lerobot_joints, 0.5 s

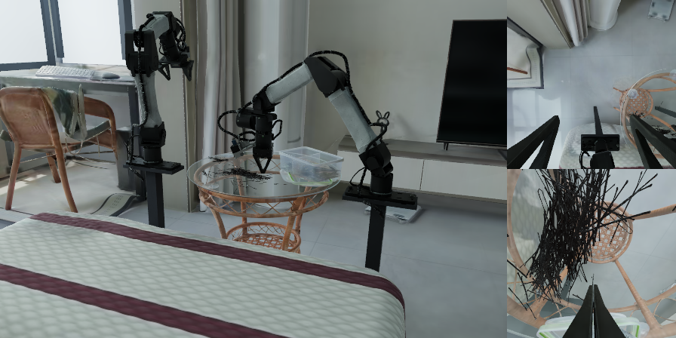R joints 77 126 94 -57 0 -27, 90 6 13, 0 1 -100, 97 26 1, 1. L joints 13 77 97 -84 6 11, 273 446 300, 44 -1 -90, 1 -100 1, 94. Camera -1223 -476 447, 89 35 -29, 37 -93 1
{"right_j1.pos": 77.5, "right_j2.pos": 125.9, "right_j3.pos": 93.9, "right_j4.pos": -57.5, "right_j5.pos": 0.0, "right_j6.pos": -27.4, "right_grip.pos": 1, "left_j1.pos": 13.2, "left_j2.pos": 77.2, "left_j3.pos": 97.0, "left_j4.pos": -84.3, "left_j5.pos": 6.2, "left_j6.pos": 11.0, "left_grip.pos": 100}

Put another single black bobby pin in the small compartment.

{"right_j1.pos": 76.2, "right_j2.pos": 121.2, "right_j3.pos": 109.8, "right_j4.pos": -79.2, "right_j5.pos": 0.2, "right_j6.pos": -44.0, "right_grip.pos": 0, "left_j1.pos": 13.2, "left_j2.pos": 77.2, "left_j3.pos": 97.0, "left_j4.pos": -84.3, "left_j5.pos": 6.2, "left_j6.pos": 11.0, "left_grip.pos": 100}
